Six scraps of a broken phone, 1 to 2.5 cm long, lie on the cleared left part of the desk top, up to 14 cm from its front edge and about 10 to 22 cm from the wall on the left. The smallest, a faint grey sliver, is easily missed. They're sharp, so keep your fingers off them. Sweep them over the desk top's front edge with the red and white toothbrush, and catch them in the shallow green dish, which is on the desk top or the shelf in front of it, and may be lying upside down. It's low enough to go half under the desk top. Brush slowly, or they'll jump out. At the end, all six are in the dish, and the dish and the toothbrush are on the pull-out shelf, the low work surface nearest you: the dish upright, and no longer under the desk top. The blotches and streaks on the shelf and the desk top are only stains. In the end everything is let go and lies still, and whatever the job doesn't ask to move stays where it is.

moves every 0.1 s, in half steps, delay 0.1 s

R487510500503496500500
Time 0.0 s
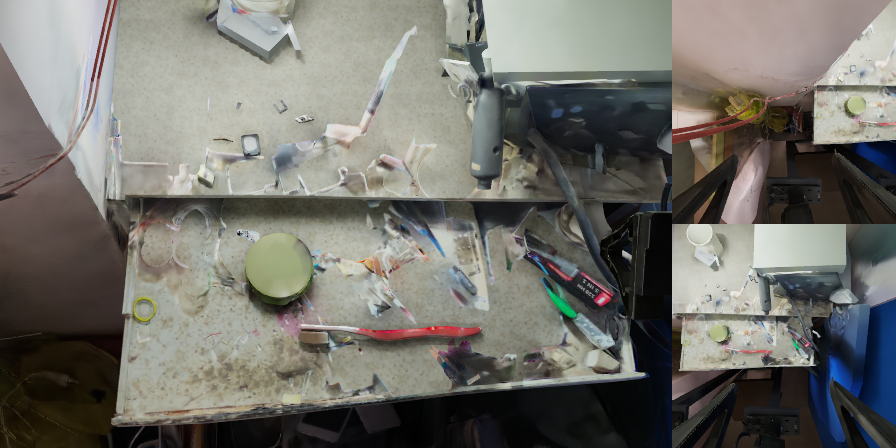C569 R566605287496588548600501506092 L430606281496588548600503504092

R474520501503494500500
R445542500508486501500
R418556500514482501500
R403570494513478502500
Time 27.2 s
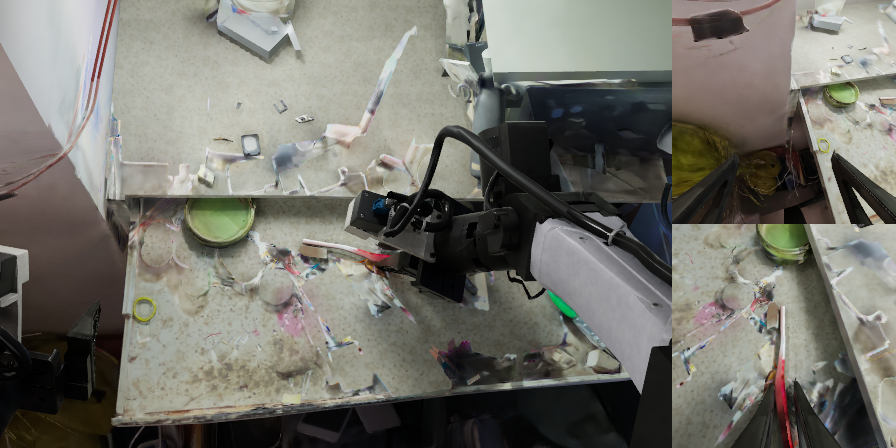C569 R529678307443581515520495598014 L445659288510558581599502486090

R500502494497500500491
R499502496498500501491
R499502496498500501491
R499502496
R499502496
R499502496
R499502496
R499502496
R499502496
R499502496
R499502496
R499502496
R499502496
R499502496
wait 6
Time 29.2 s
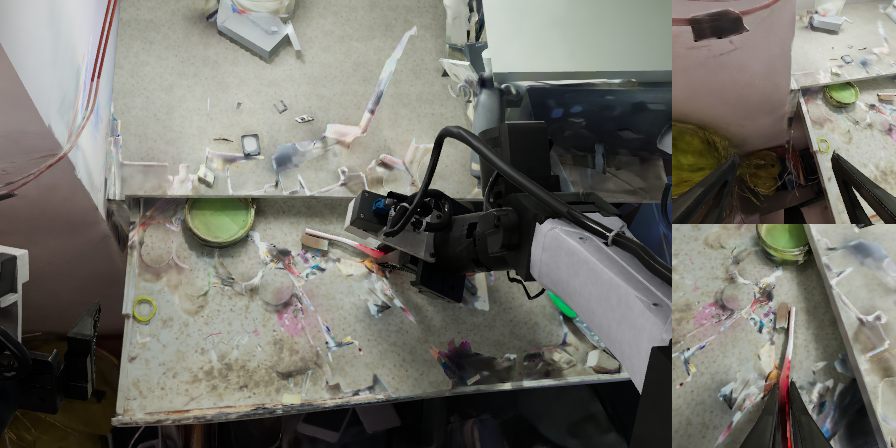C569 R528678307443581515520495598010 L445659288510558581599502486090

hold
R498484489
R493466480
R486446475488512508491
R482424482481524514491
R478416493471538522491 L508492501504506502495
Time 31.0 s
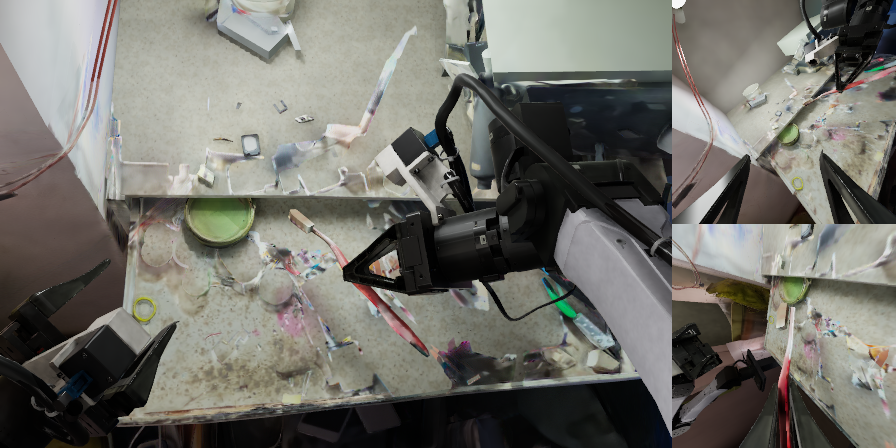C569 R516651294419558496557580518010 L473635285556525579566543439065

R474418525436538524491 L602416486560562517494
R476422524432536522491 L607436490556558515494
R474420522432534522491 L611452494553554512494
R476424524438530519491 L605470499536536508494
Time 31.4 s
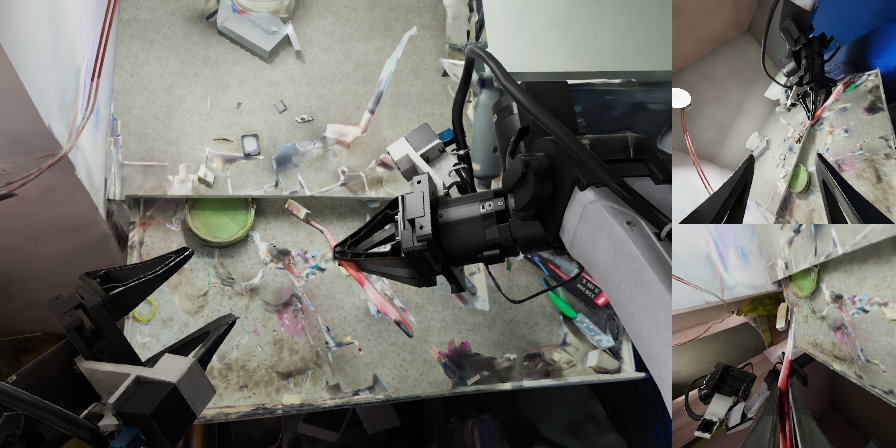C569 R513641296412548493548585476010 L488623284577507563543567440057

R477428520441526517491 L595484506519520507494
R483440520455518515491 L569480509511508504494
R487450519469512510491 L544474517511498501494
R492462518485508507491 L523476517510494499494
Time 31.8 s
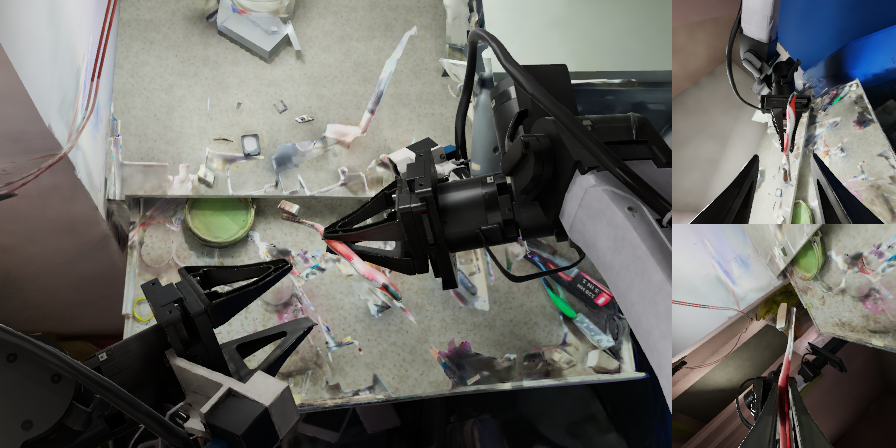C569 R510635297408538491537575445010 L503624284585506552531573439048

R493470517498504504491 L513478515507496499494
R496472514 L507478515507496499500
R496474514507500502491 L508476512507498499500
R496474514510500502491 L508478509507500499500
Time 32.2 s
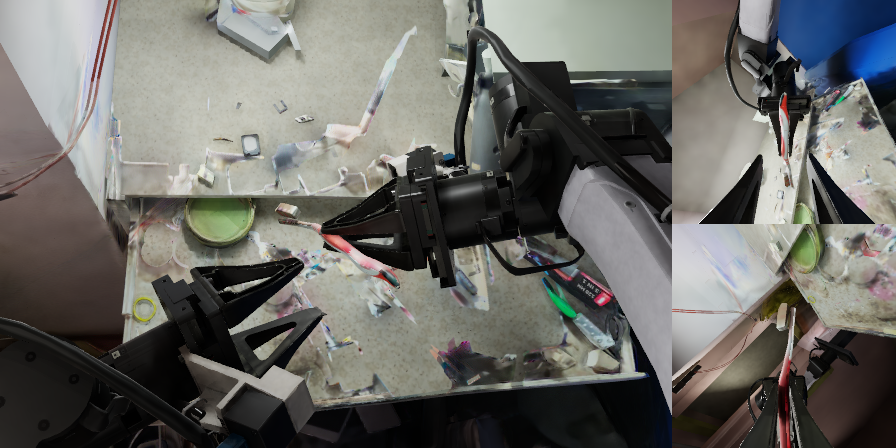C569 R510633297407536491534570437010 L504624284584506553532574440041

R496476514511500501491 L508478509507500499500
R498480510510500502491 L507484505
R498486507508500501491 L504492502
R498490504506500500491 L501494502
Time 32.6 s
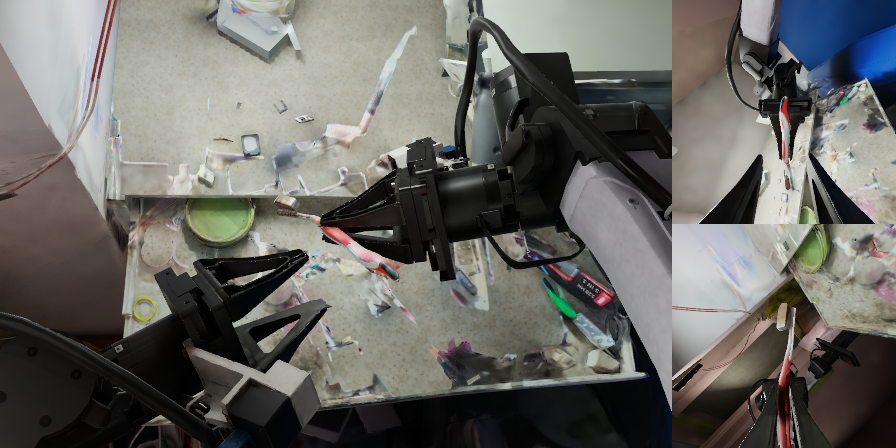C569 R509632298407536492533572439010 L505622285584505554532575442041

R500492503
R500494500
R502496499
hold
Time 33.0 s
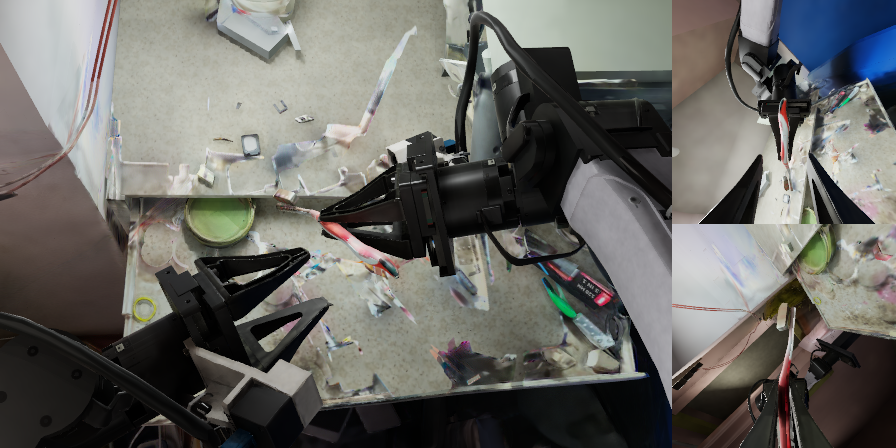C569 R509631299407536492533573440010 L505621286584504554533575443041

hold
hold
hold
hold
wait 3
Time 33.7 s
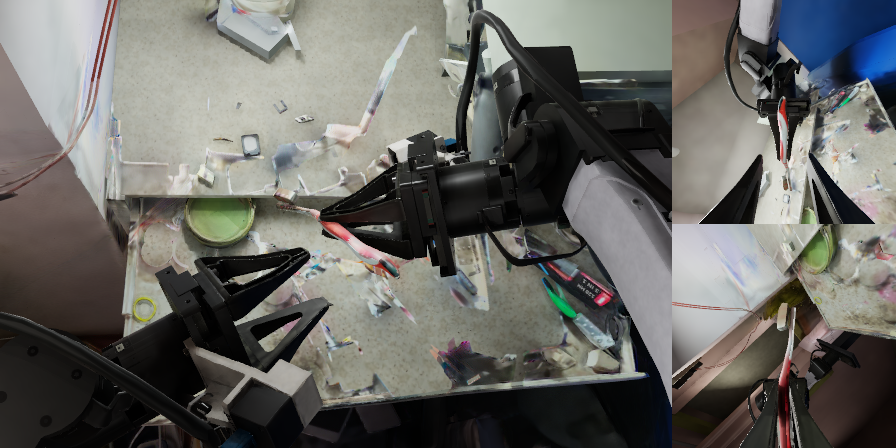C569 R509630299407536492533573440010 L505621286584504554533575443041

hold
L516502510
L533502519
L541506526
L539506527
L531504524
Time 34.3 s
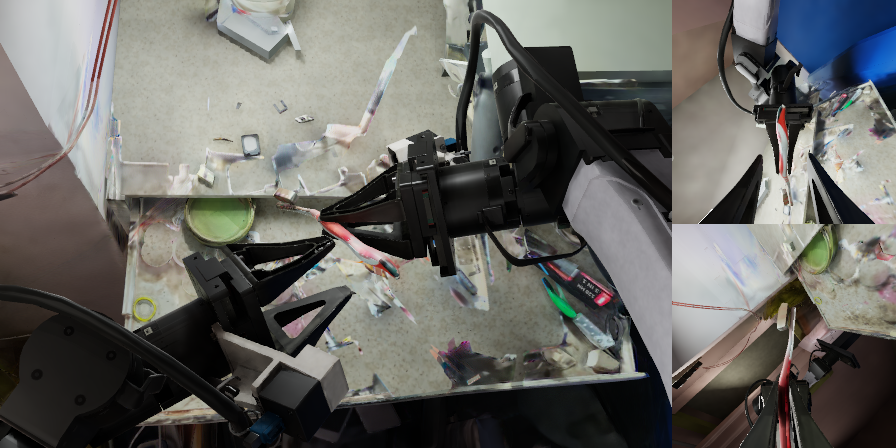C569 R509630299407536492533573441010 L511621289585504552532576443041

L524504519
L515502511
L507502505
L501502502499498498495
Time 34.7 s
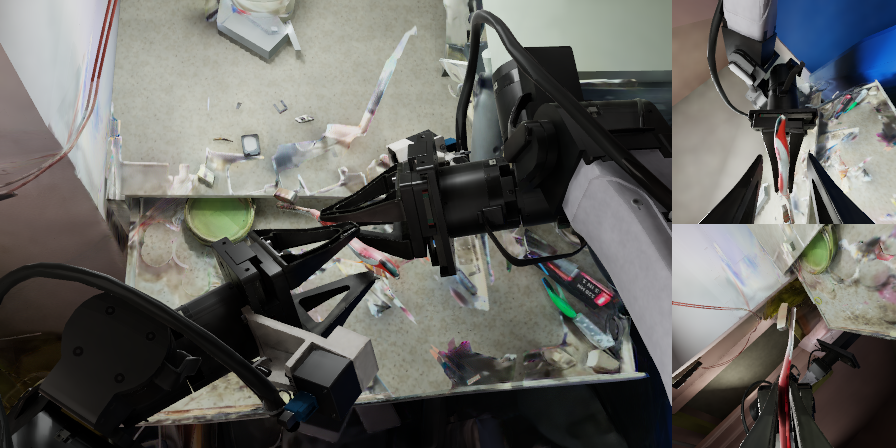C569 R509630299407536492533573441010 L514622291585504553532576443041

L501502502499498498495
L501504502497500500494
L500506500497500500494
L500504500497500500494
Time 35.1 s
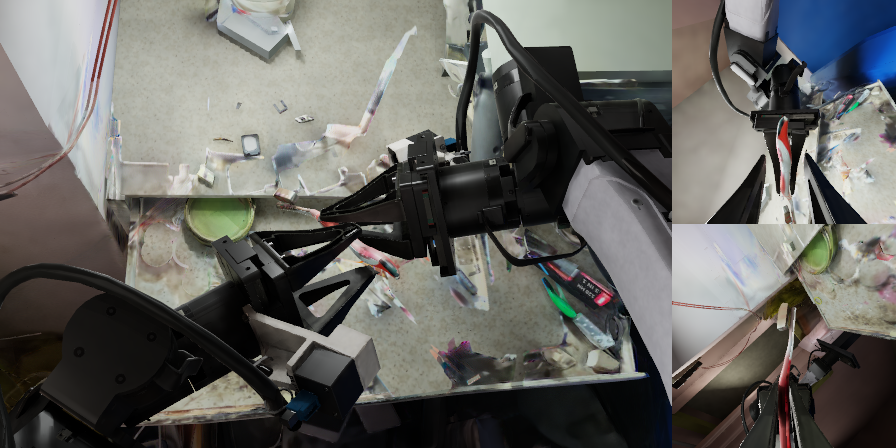C569 R509630299407536492533573441010 L514621291584504554532576444034

L500504500497500500494
L500504500497500500494
L500502500497500500494
L500502500497500500494
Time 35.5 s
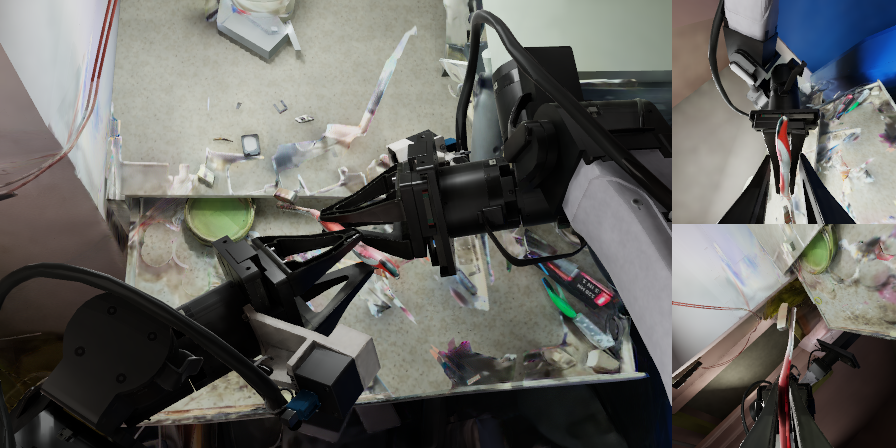C569 R509630299407536492533573441010 L514622292584504553532576444025

L500502500499500498494
L500502500500500500494
L500502500500500500494
L500500497500500500494
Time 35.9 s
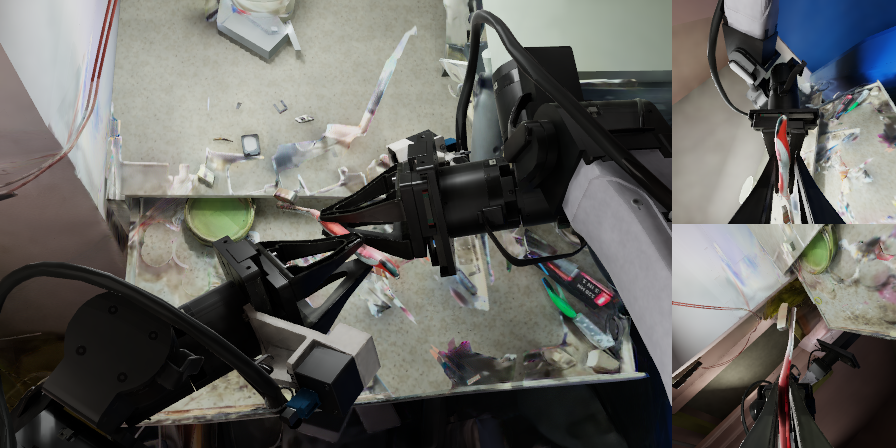C569 R509630299407536492533573441010 L514622292584504554533575443017

L500500497500500500494
L500500497500500500495
L500500497500500500495
L500500497500500500495
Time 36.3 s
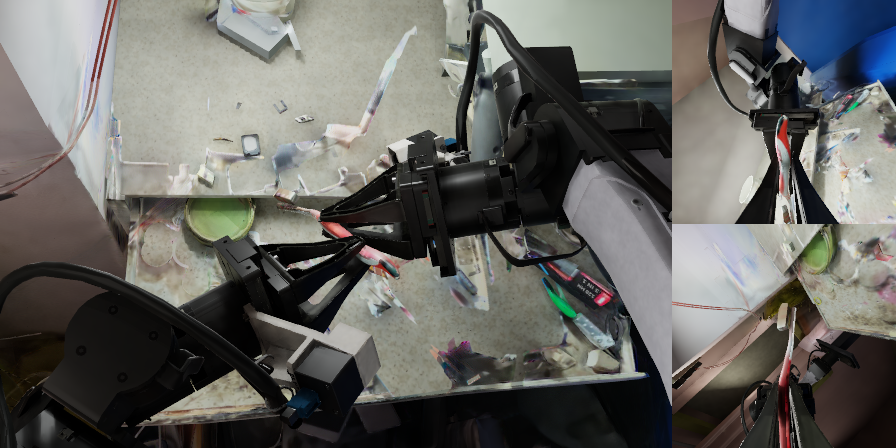C569 R509630299407536492533573441010 L514622292584504554533575443011

L500500497500500500495
R500500500500500500537 L499500498500500500507
R500500500500500500537
R500500500500500500524
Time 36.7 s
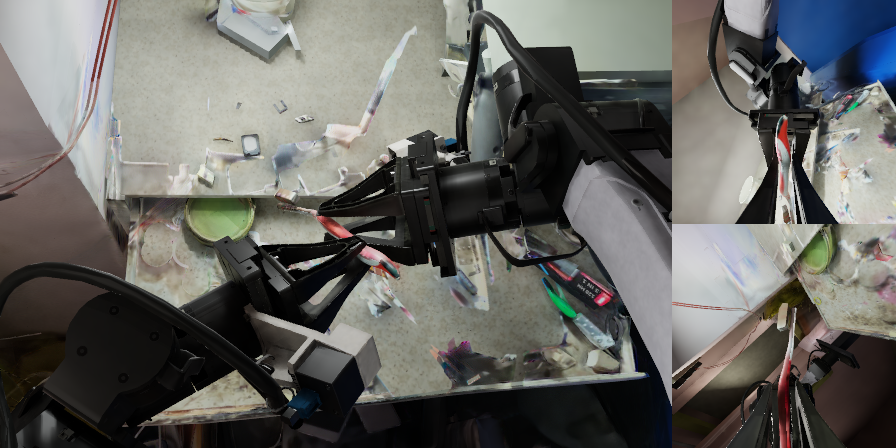C569 R509630299407536492533573441033 L515622292584504554533575443011

hold
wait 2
R518494500
R538488499
R552484508507498502500
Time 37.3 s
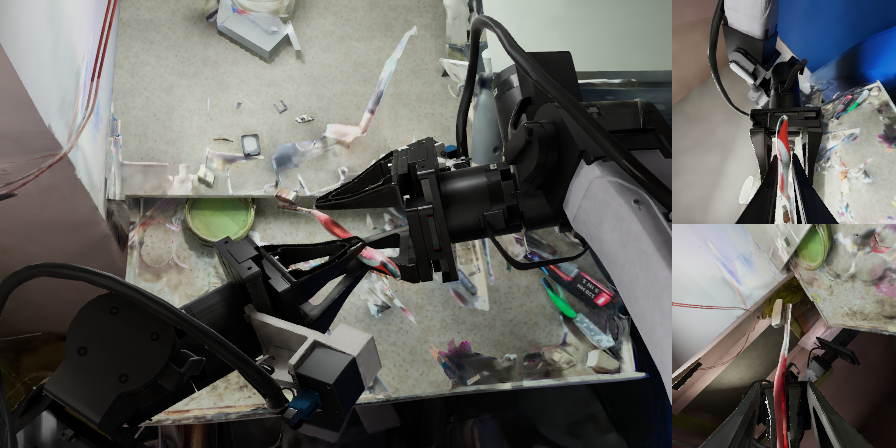C569 R509631298407536491534572439045 L515622292584504554533575443011

R558480524518498503500
R568482523533502493500
R577478518547508481500
R586470508572502470500 L503516497494500511500
